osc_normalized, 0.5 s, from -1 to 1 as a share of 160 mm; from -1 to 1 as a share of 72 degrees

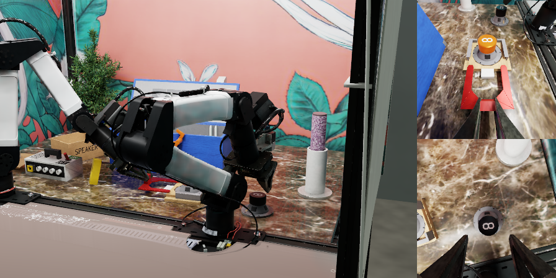R 137 -346 77, 41 -12 -90, -26 -96 1, 68. L 190 -25 40, 4 -78 -62, -100 -6 0, 22. Camera -973 -642 518, 90 34 -27, 35 -94 0

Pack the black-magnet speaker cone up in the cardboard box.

[0.000, 0.000, 0.000, 0.000, 0.000, 0.000, -0.46, 0.005, -0.065, 0.010, 0.001, 0.001, 0.010, 1.00]
